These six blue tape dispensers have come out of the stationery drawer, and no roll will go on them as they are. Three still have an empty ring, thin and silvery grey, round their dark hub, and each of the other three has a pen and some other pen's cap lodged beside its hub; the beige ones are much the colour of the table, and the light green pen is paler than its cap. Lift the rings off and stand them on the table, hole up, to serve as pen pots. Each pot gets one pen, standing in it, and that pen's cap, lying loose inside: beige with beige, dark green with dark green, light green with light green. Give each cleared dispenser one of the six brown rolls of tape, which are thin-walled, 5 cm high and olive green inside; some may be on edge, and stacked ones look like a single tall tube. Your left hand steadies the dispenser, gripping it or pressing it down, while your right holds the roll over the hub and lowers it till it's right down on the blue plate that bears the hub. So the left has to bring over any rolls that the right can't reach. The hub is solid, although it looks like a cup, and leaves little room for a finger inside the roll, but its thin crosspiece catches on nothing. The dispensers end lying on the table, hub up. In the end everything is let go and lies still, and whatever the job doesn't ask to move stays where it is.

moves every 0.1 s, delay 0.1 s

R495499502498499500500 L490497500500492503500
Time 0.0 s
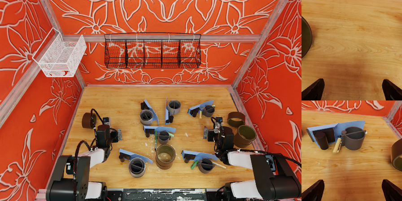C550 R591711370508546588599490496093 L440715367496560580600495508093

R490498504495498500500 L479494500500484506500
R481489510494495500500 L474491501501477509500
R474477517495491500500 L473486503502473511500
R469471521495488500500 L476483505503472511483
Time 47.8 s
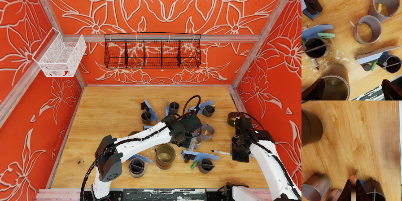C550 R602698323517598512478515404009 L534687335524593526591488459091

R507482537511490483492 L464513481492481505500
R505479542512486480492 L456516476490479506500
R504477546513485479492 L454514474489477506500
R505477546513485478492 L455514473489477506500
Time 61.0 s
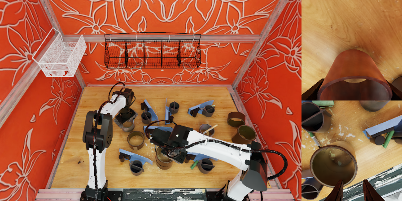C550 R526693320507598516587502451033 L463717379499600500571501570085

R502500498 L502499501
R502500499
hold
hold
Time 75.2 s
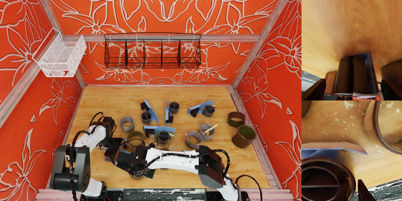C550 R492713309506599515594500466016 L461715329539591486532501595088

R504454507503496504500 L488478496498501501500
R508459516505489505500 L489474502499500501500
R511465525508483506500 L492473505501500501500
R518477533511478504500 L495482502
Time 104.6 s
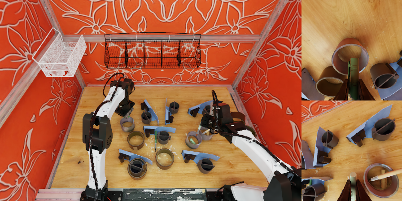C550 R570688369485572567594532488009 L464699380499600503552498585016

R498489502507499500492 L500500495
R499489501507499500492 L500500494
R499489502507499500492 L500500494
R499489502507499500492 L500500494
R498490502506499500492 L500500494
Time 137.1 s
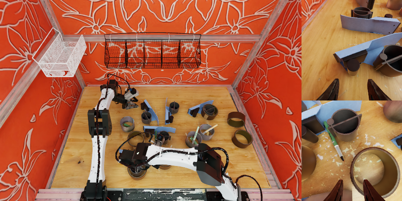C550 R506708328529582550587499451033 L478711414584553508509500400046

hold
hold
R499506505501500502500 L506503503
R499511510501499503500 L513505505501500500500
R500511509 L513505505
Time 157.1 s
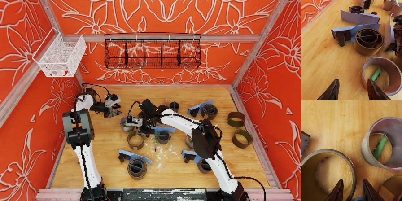C550 R478714364443582498498501600032 L454701395582553521525500403046

R489506503
R491503504
R492497504502502501500
R492493505503502502500
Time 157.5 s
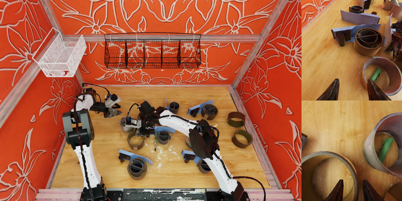C550 R477717363444583497498503600032 L454701395582553521525500403046

R493493505503502502500
R493493505503502501500
R494494504502502501500
R494494504502501501468
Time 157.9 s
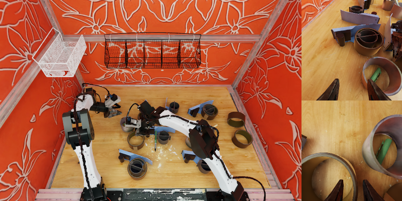C550 R476716364443582498499501600032 L454701395582553521525500403046

R497497502501501500468
R499500501501501500489
R500501500500501500494
R500501500500500500494
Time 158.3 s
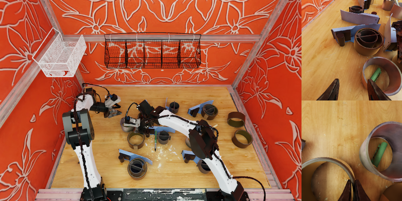C550 R475716365443582500500500600007 L454701394582553521525500403046

R501501499500500500494
R503487497499500499494
R506474494
R506459494
R505446494501499501494
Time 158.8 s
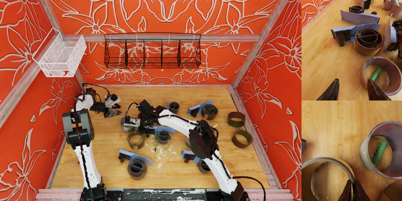C550 R475714364444583499500502600007 L454701394582553521525500403046

R504448495
R504448496502499503494
R504445496503499503494
R511441496504501505494 L499501503501499501500
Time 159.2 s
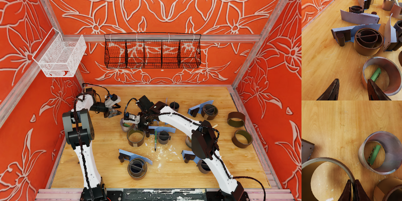C550 R475704365443582499500501600007 L454701394582553521525500403046

R519443494505502506494 L499501505
R534454489504504504494 L507497506502496501500
R543463489503507504494 L515493506503494502500
R540470493504508504494 L518489505504493502500
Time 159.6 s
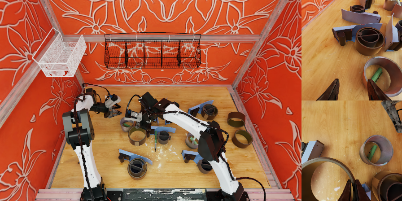C550 R482695359442582501502500600007 L454705394582553522528496404046

R541476497504509504494 L524475508508491503500
R540479498504510504494 L525466511511487504500
R543482495503510504494 L527466511510484504500
R531481498504508504494 L518470514510486503500
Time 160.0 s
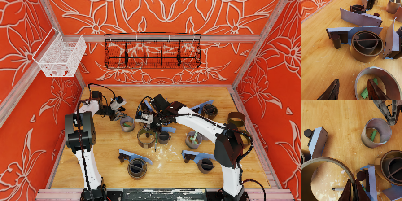C550 R493694357443582505509500600007 L463704391580554526534495406046

R531480501505508504494 L517475516509484503505
R535482503504509504494 L518480514507482503505
R545486500503511503494 L522482510505480503500
R535485502503509503494 L517477513507484502500
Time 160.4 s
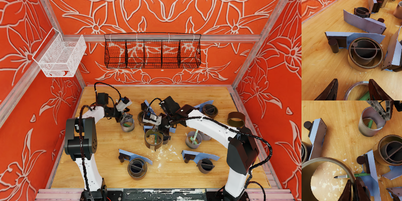C550 R504693355443582510517500598007 L470704389575556534545494411050

R533484507504509503494 L516474516509483502507
R535485511504509503494 L515475515509481502507
R544490511503511502494 L518477511508479502500
R547488517502513502494 L523475511508479501507
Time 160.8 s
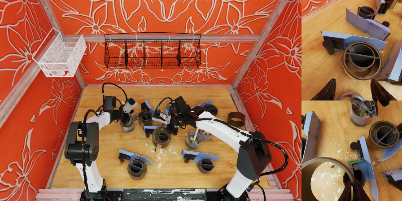C550 R515692357444582516527499596007 L478705387569560542556493418056

R544486521503512502494 L521473514509477501507
R540486522503512502494 L518472515509476501500
R538489524502512501494 L517471515509475500507
R536489526502512501494 L517470515509475500507
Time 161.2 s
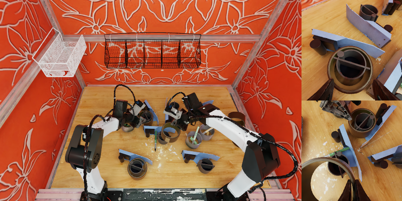C550 R530691366448581526543499590007 L488706384558564550569493428065

R535488529502512501494 L517470514509475499500
R530487534502512501494 L517470514509474499505
R525487540502512501494 L517470513509474499505
R523491541500512500494 L517470513509474499500
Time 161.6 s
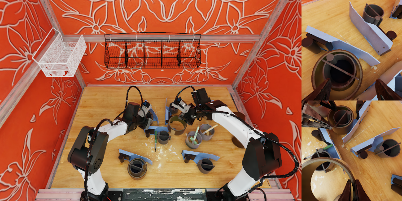C550 R540688376451580534554497584007 L496708382546568557581494442073

R519494541499513500494 L518469513509474498500
R517493542499513500494 L519468514508474498500
R514492541499513500494 L520470515508474498500
R511492542499512500494 L521475513506474499500
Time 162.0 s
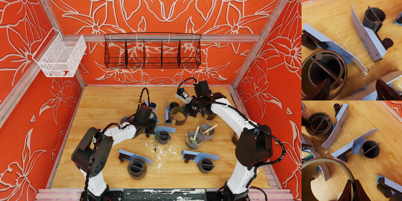C550 R543688391455580539564498577007 L505705380534568564590496456073

R510493543499512500494 L521481510505474499500
R509494542498512500494 L520482508504474499500
R508496541498511500494 L524482508505475499500
R508498539499510500494 L527482508505476499500
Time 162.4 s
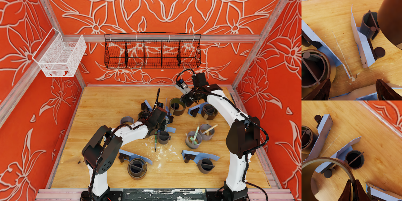C550 R544687406459580544571498570007 L515706379521571567596497473073

R508498534499508500494 L526482508505478499500
R508505525498506500494 L519488510505482500500
R508510518497505500494 L510493512505486501500
R508513511497503499494 L505495512505489501500
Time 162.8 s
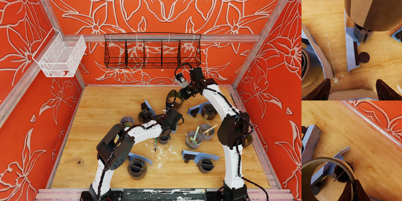C550 R544689416461580546575498566007 L524707378513572568599498483073

R507510509498503499494 L504494513506491501500
R507506508 L506489512507493500500
R507502508 L507485513508493499500
R506500509500502500494 L509484512508494499500
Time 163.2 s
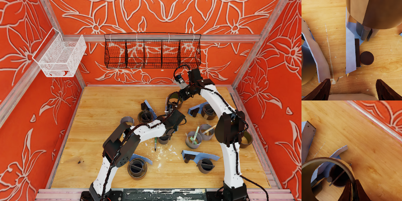C550 R544694418463582544576500565007 L525711379507574567599501488073

R506500510 L509484512508495499500
R507501509 L509486511508495499500
R508502506 L507486511507495499500
R508500505 L506483511508495499500
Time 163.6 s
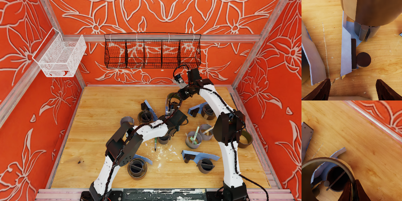C550 R543696420463582544576500565007 L527713380506574567599501489073

R507497504 L504481511508496498500
R507495503 L503479510508496498500
R506494502 L503479510508496498500
R506494502 L503479510508496498500
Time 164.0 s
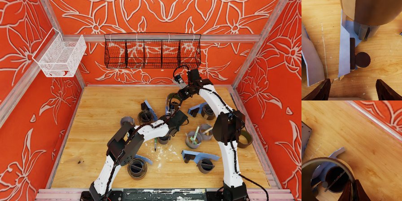C550 R544697420463582544576500565007 L527714380506574567599501490073

R506494502 L503481509508496498500
R506495502 L502485507506497499500
R504496502 L501490505504498499500
R502498500 L502493504503499499500
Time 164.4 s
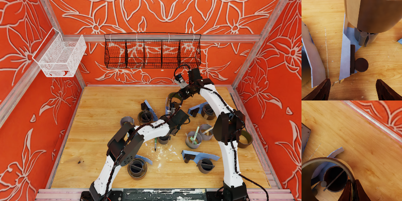C550 R545696421463582544577500564007 L528710382504571571600502493073

L501496502
L501498501
hold
hold
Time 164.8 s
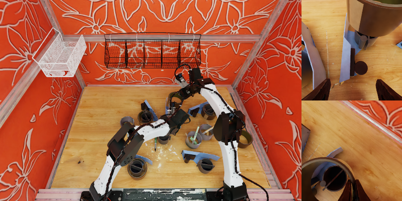C550 R545695421464582545577500564007 L528709383504569572600501494073

hold
L502504505500501499500
L504508510
L504508510499502499500
L503513510
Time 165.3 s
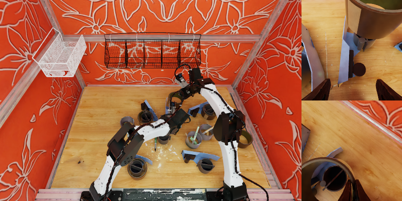C550 R545695421464582545577500564007 L529708384505568573600499494073

L500517510498502501500
L500518509497502501500
L501518508497502501500
L501516508497502501500
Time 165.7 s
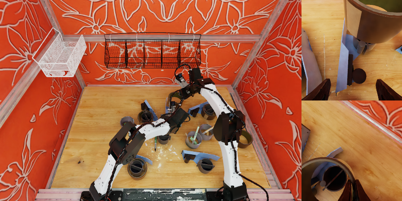C550 R545695421464582545577500564007 L529710387504568573600500494073

L501515507498502500500
L501516507497502501500
L500517507497502501500
L500516506497502501500
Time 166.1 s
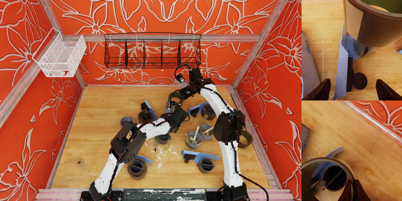C550 R546696421464582544577500564007 L529712388504567574600500495073

L500514503497502501500
L500512502497502501500
L501511501497502500500
L501511501497502500500
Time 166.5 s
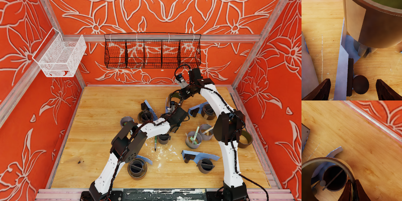C550 R546696421464582544577500564007 L529713389504568574600500495073

L501511501497502501500
L500510501498502501500
L500506501498501501460
L500502500499501500460
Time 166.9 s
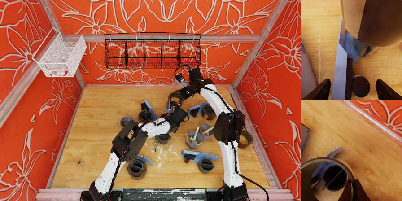C550 R546696421464582544577500564007 L529715389505569572600500493064

L500501500500501500460
L499501500500500500460
L500500499500500500460
L500500499500500500460
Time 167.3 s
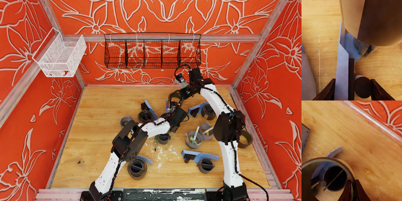C550 R546696421464582544577500564007 L529715390505569572600500493053

L500500499
L499500499
L499500499
L499501499
R500508504501499498494
R500517507502498497494
R501528507502498497494
R501536507
R500532506
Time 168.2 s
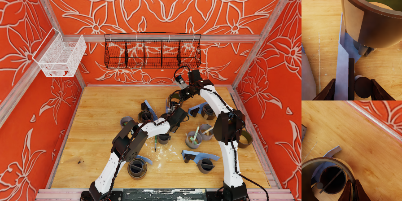C550 R546703421465583543577499564007 L529715390505569572600500493053

R499522508
R499518508503499500494
R500518507
R500517505
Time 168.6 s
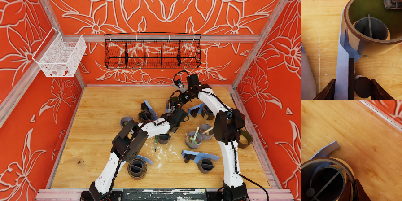C550 R546708421465583544577498564007 L529715390505569572600500493053

R499514505
R500515503
R500515503500499500494
R501517501
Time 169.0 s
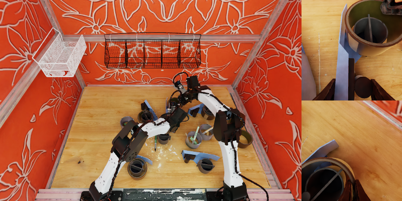C550 R546711421465583544577498564007 L529715390505569572600500493053

R501515502499499500494
R501514502
R500511502
R500511502
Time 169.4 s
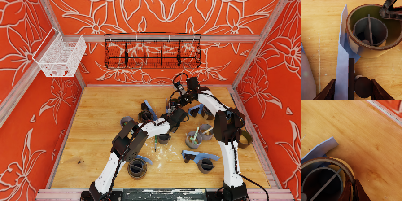C550 R546712421465583544577498564007 L529715390505569572600500493053

R499511502
R499511502
R499511502
R499511501
R499509501
R499505501
R499500501
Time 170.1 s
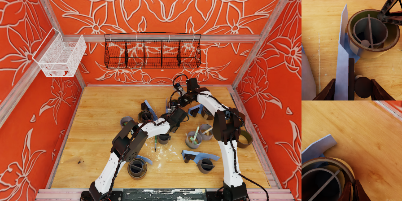C550 R547715421466584543576498565007 L529715390505569572600500493053

R499497501
R499498500
R499498500
R499498500
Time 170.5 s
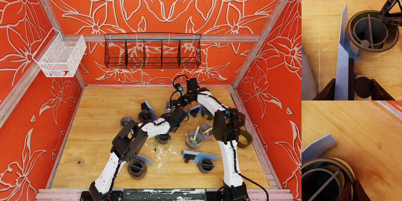C550 R546715422465583543576499565007 L529715390505569572600500493053

R500498500
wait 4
R500500500
R500501500
hold
hold
R500502500500500500514 L500500500499500500521
R500502500500500499509 L500500500499500500521
R500502499499500499507 L500500500499500500519
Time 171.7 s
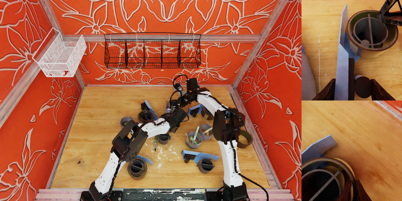C550 R546715422465583543576498565013 L529716389505570572600501493063

R500502499 L502497502
R501502499 L503495504
R500502499 L503495504
R500502499 L503495504
R501488495 L502488499
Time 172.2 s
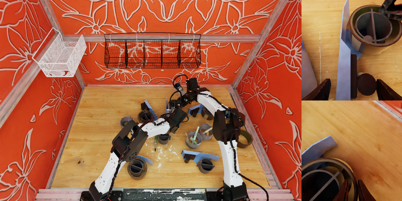C550 R546715422465583544576498565017 L528717388504571570600501493072

R503474492497500499500 L501481494503500498500
R503474493 L501481494503500498500
R503463495501500500500 L500475491503499498500
R503460493502500500500 L501466489504499497500
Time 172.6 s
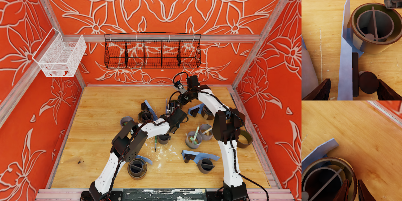C550 R546710422465584542576499565017 L528717388504571570600501493072

R503459493 L501465488504499497500
R509448490505500499500 L499463485504499497500
R516442487506501498500 L497464484503499498500
R527454476504502496500 L494468482501499499500
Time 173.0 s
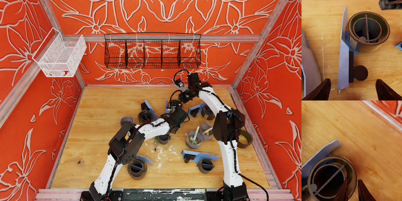C550 R547703420465584542576499566017 L529709384507570571600498492072

R535468469502503494500 L493471481500499500500
R538485466499504493500 L492476481499499500500
R537492468498504492500 L490480479496499501500
R536492469497503491500 L488483477494499501500
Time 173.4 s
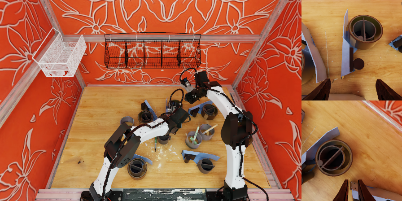C550 R556697412470586541577497564017 L528704380507571570600497492072

R537490468496503491500 L488484475493499501500
R528487474498502493500 L491485480495500500500
R530485472497502492500 L490487478493500500484
R532486468495502492500 L487489475491500500484
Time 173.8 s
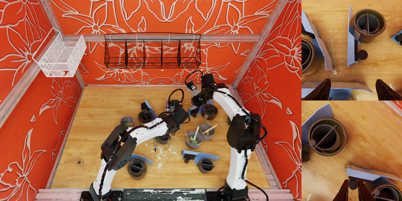C550 R566698405477590538578494562017 L525702375505575566600499493069

R537486463493502491500 L484491471489500500491
R529488469494502493500 L488490476492500499500
R530487468493502492500 L487492476492501500485
R531487465492501492500 L487494475491501500485
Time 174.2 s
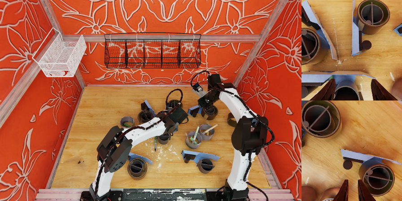C550 R575695398483593533580493560017 L522700370505580559600498494054

R535487461490501491500 L485495472489501501492
R539484459490501491500 L484494471488500500484
R541485458490501492500 L483494470487500500484
R539486458490501492500 L483495470487500500492
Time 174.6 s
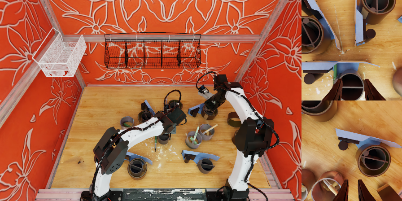C550 R586693389490597524580493560017 L519700363506586550600498493028

R537488457490500493500 L482498469487501501495
R536491455489499493500 L481501469487500502495
R535494455489499494500 L480502470487500502500
R535499454489498494500 L480503470487500502500
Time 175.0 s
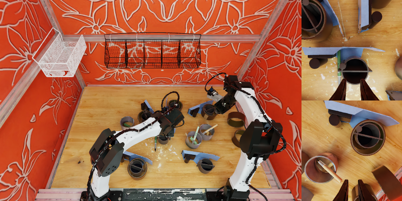C550 R596691382495598517581494559017 L516700356505591541600498493023

R535501454489498495500 L479505470486500502500
R533502455489498495500 L480506471487499502500
R531506459491498496500 L481508473488499501500
R526509463492498496500 L483510476489499501500
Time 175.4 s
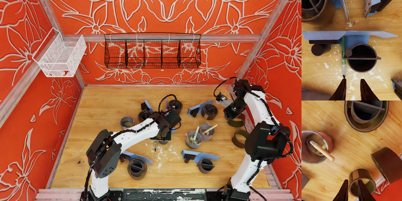C550 R609693371498600508581497559017 L511704349504596529600498493023

R521511467493498497500 L485509480491500501500
R516507475495498497500 L488506484493500501500
R511507480497498498500 L490505488495500501500
R506506483498498498500 L492504491496500501500
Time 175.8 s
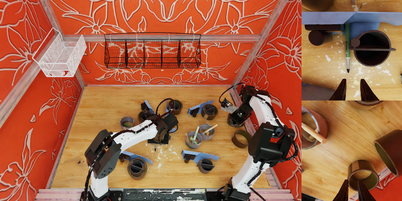C550 R615698365499600502581500559017 L508708345503597522600499493023

R503506484 L492504493497499501500
R503505486 L493504495
R503504486499500498500 L494505495
R503503486 L494505496498500501500
